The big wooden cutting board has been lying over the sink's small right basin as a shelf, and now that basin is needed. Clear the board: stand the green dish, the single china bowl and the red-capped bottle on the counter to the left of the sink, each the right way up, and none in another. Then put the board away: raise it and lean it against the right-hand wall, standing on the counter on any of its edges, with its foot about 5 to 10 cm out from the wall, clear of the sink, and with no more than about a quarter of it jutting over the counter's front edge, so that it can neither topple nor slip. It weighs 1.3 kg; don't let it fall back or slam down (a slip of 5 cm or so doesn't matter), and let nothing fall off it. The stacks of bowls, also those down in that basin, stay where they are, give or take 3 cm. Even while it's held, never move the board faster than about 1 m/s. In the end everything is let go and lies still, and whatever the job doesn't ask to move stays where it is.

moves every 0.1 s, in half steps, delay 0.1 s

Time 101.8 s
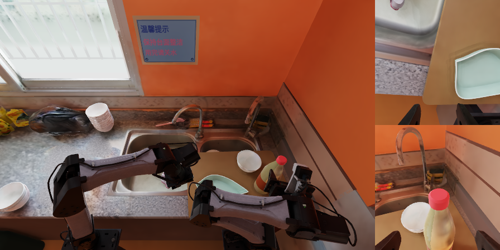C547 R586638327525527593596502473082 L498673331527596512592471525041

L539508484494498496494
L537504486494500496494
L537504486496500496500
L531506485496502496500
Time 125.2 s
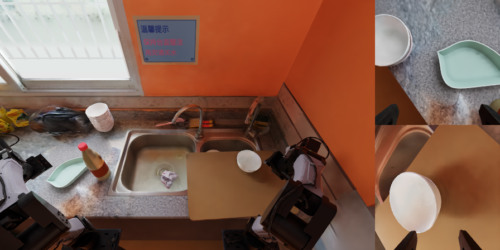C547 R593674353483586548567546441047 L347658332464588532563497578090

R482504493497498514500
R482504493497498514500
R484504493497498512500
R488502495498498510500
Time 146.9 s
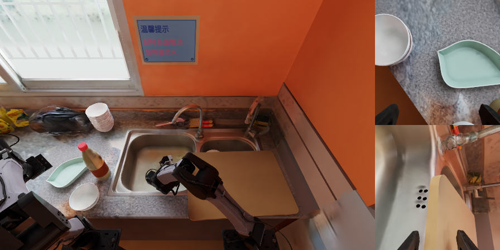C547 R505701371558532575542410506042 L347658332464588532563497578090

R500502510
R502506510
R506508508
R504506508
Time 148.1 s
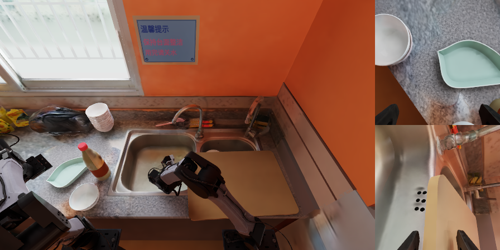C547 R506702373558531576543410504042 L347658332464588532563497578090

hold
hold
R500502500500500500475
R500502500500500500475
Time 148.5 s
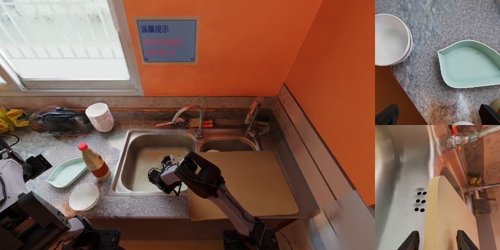C547 R506702373557531576543410504030 L347658332464588532563497578090

R500502500500500500487
R500500500500500502494
R498500500500500502494
R498500500500500502494
R498500500500500502504
hold
R498482502502500500490
R498464504506498498490
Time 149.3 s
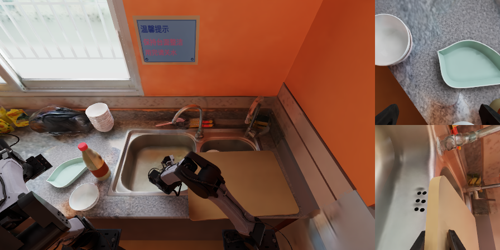C547 R506702373557530576542409505024 L347658332464588532563497578090

R498438506508498496490
R496412508512498495490
R496378510516498495490
R499352512518496493490
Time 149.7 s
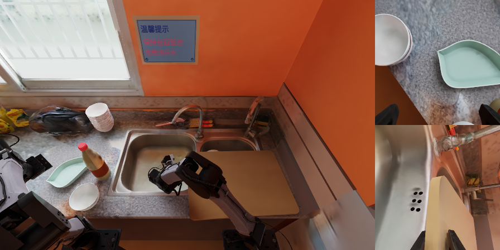C547 R506698373557530576542409505022 L347658332464588532563497578090

R502332510518496495490
R506322508516498497489
R506318502516496499487
R506316498516496501488
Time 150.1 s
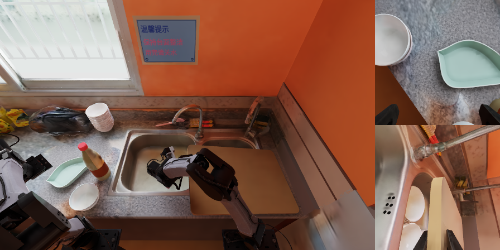C547 R508679373557530577542409505018 L347658332464588532563497578090

R500356502518498501488
R488354499516496505489
R478348495516494509490
R475328489517492519490
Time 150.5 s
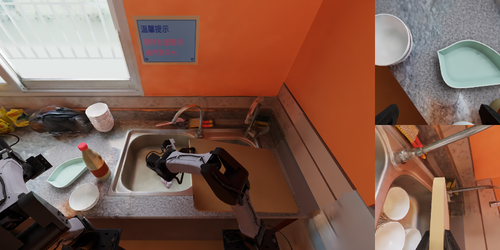C547 R509664372556530577541409505015 L347658332464588532563497578090

R479352489517492519490
R475350483517490523490
R481358485517490525490
R489352486515490529490
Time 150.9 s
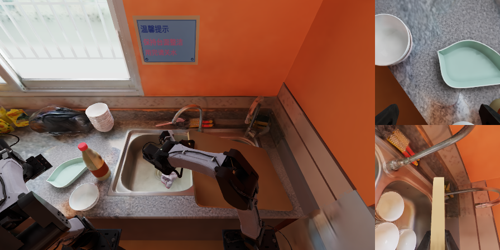C547 R507649371551534579549413506013 L347658332464588532563497578090

R517342487514490533490
R540336490512492538490
R564340499510494540490
R578348508508496538490
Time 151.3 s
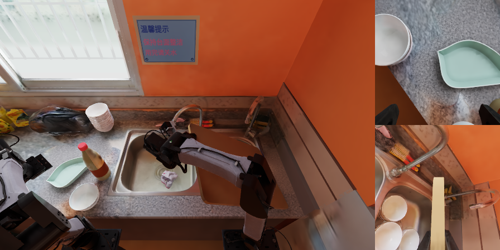C547 R512633368542543580562422510013 L347658332464588532563497578090

R585358514508496540504
R585364516508494540500
R585370516510492540500
R583372516510490542490
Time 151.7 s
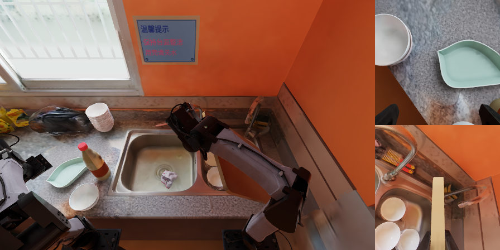C547 R527617370534551579575434511013 L347658332464588532563497578090

R585378516510488542490
R583380516512486541504
R575392513512486538500
R564404509512484536490
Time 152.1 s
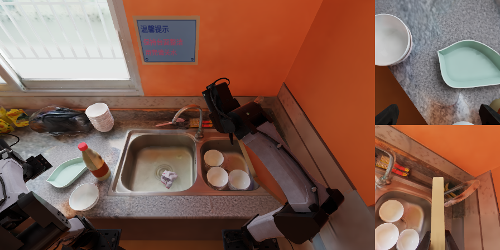C547 R545605373526558577585448510013 L347658332464588532563497578090

R548416508513484531490
R547424512513486529504
R549430518513488529500
R539438520513490525500
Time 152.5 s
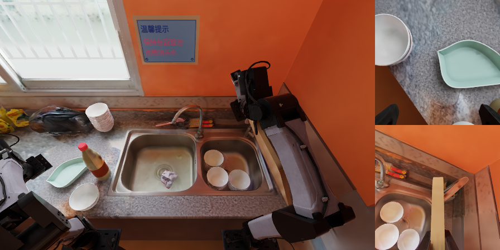C547 R558598374519562576590458510013 L347658332464588532563497578090

R541444530513492525490
R542446536515492523504
R526452537517492521500
R524456535517492519500
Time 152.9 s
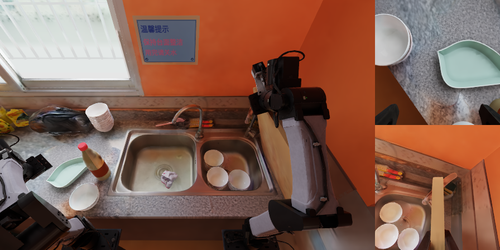C547 R571595375518563575594466506013 L347658332464588532563497578090

R526458533515492521500
R534458534515492521506
R536462534517492521500
R525466529515490519500
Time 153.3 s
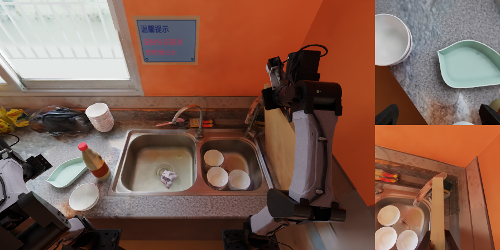C547 R579592377517563575596471503013 L347658332464588532563497578090

R519468527515488517500
R515470527513488517500
R515472527515486515500
R517476529515486515514
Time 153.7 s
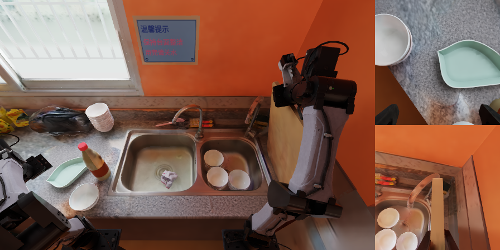C547 R586591377515563576597476501013 L347658332464588532563497578090

R519482529515486513507
R518486533510488506500
R519488531508490498500
R519490531503490488500
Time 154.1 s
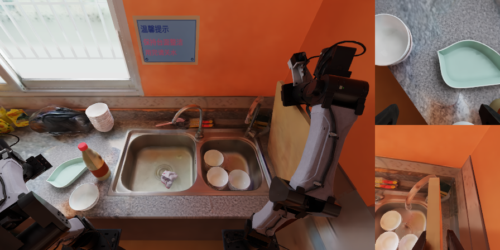C547 R590590376512562577598480501021 L347658332464588532563497578090

R517490531503490480500
R519492531501492472500
R523490531500494466500
R529488531498496462505
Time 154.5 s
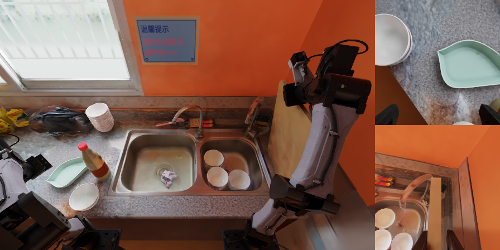C547 R592589376516562577596472503021 L347658332464588532563497578090

R533488531498498460505
R534486533498498458505
R534484534498500458500
R534484536498500458500
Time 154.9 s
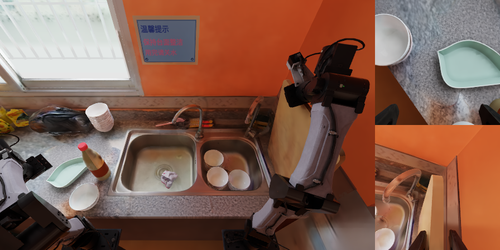C547 R596588376527562574590456504027 L347658332464588532563497578090

R534486536500500458500
R536488538500500462506
R534488536500498466506
R523478531505496474500
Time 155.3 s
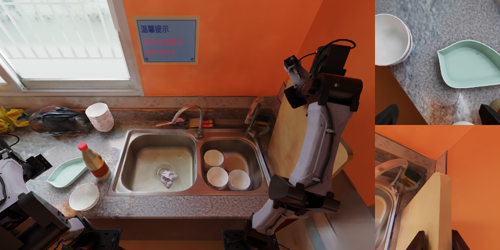C547 R600589377538560570581442506032 L347658332464588532563497578090

R519480529507496480505
R519482529507496484505
R517484529507496488500
R517484527507496488500
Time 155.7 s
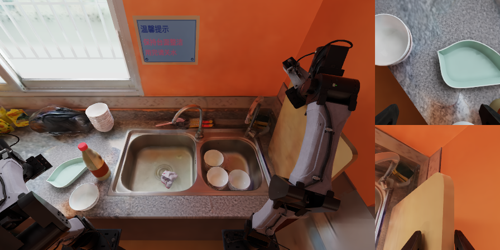C547 R602589377542559569577437508037 L347658332464588532563497578090

R517484527508498490500
R515484527508498492500
R511482526510496494500
R509484526510496494500
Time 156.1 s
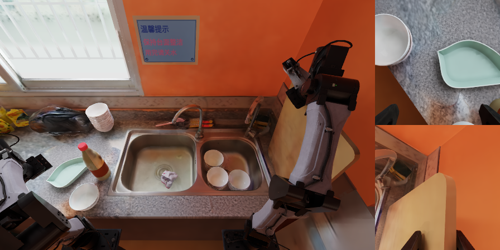C547 R603589378543559569576435508037 L347658332464588532563497578090

R509484526510496496500
R507484526510496496500
R505484524510496496500
R503486524508496498500
